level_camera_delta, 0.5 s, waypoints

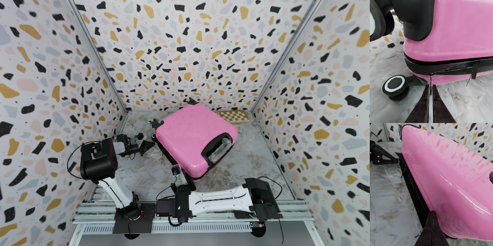R 2 638 207, 0 43 90, 94 -32 15, 0. L -204 716 416, 88 22 41, 44 -11 -89, 5. Camera 802, 1 77 64, 100 -1 0

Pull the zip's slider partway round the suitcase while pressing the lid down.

R505499504500501498501 L500505495496499499495
